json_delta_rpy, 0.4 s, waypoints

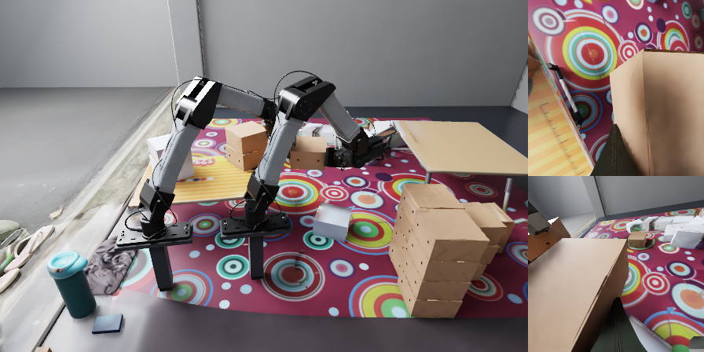R 250 -447 292, 91 19 -38, 12 -97 -20, 0. L 285 -313 288, 25 -44 -86, -36 -87 34, 0. Camera -765 -50 822, 86 -14 -50, -16 -99 0

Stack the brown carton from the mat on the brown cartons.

{"right": {"position": {"x": 29.7, "y": 33.6, "z": 61.5}, "rotation": {"roll": -3.5, "pitch": -1.9, "yaw": 10.3}}, "left": {"position": {"x": 5.2, "y": 19.5, "z": 69.4}, "rotation": {"roll": -4.2, "pitch": -0.2, "yaw": 7.9}}}
